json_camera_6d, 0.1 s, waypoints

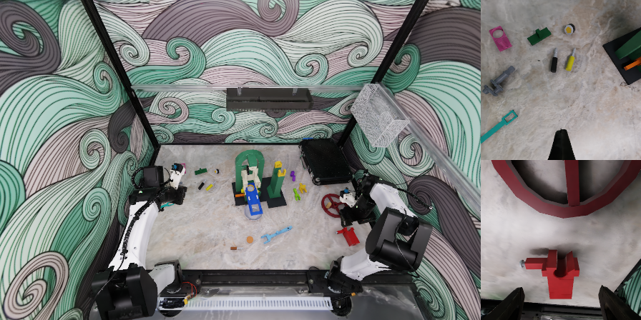R 473 269 837, 2 73 68, 99 -13 11, 73. L -239 131 816, 23 7 97, 95 18 -24, 0. Camera 887, 0 -64 -76
{"right": {"position": [0.473, 0.269, 0.837], "rotation": [-0.168, -0.670, 0.723, 0.986, -0.128, 0.110], "gripper": 0.073}, "left": {"position": [-0.239, 0.131, 0.816], "rotation": [0.195, -0.981, 0.020, 0.952, 0.185, -0.243], "gripper": 0.000}}

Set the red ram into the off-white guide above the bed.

{"right": {"position": [0.472, 0.270, 0.836], "rotation": [-0.173, -0.662, 0.730, 0.985, -0.131, 0.114], "gripper": 0.074}, "left": {"position": [-0.258, 0.152, 0.790], "rotation": [0.146, -0.979, 0.138, 0.980, 0.125, -0.153], "gripper": 0.000}}
